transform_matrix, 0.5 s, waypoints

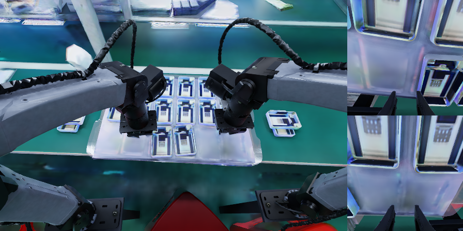R 212 -123 79, -2 -2 -100, -2 -100 2, 28. L 215 145 77, -2 0 -100, 5 -100 -1, 29. Camera -11 62 566, 51 -3 -86, -5 -100 1
right matrix: 1.000 -0.021 -0.023 0.212 -0.021 -1.000 -0.016 -0.123 -0.023 0.016 -1.000 0.079; gripper: 0.028
left matrix: 0.999 0.050 -0.019 0.215 0.050 -0.999 0.004 0.145 -0.018 -0.005 -1.000 0.077; gripper: 0.029

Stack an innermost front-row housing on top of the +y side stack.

right matrix: 0.998 0.055 -0.020 0.212 0.055 -0.998 -0.006 -0.097 -0.020 0.005 -1.000 0.089; gripper: 0.029
left matrix: 1.000 -0.003 -0.010 0.211 -0.003 -1.000 0.005 0.125 -0.010 -0.005 -1.000 0.089; gripper: 0.030
